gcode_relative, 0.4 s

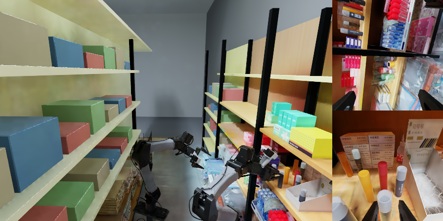R 108 -428 80, 24 -96 -17, -97 -24 0, 31. L 223 -53 15, 7 -90 -43, -31 39 -87, 92. Camera -841 -213 574, 91 37 -21, 38 -93 0

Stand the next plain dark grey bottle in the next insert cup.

T1 G91 G1 X-0.1 Y-0.1 Z0.0 A0.0 B0.0 C0.0 S29.8
